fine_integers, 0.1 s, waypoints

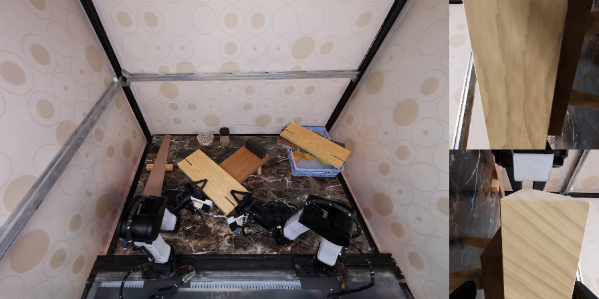R 243 37 137, 63 78 -1, 0 1 100, 78. L 314 167 140, 69 -73 -2, -2 1 -100, 19. Camera -121 74 891, 65 0 -76, -1 -100 -1
24261,3699,13711,6408,18380,18140,7750,31360,16708,14015,-7252,17957,-17695,1906

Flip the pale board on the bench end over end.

23153,3529,13998,5776,18797,18654,7743,31376,16704,14706,-7742,18280,-17659,0
